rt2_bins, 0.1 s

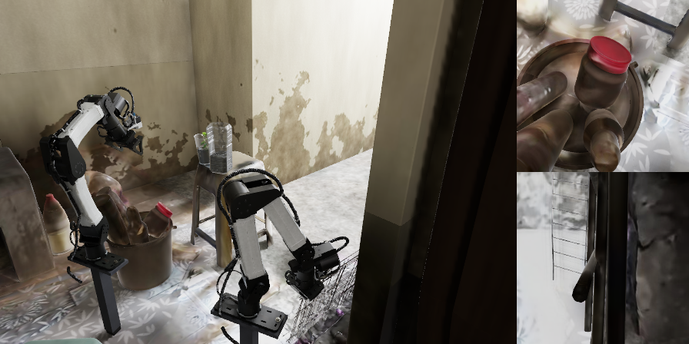R 178 -415 313, 39 6 -92, -37 -91 -21, 16. L 275 350 661, 51 2 -86, 2 -100 -1, 94. Camera -665 -637 1107, 84 39 -39, 42 -91 0

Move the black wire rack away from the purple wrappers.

0 131 129 128 128 128 127 255 128 128 128 128 128 128 0
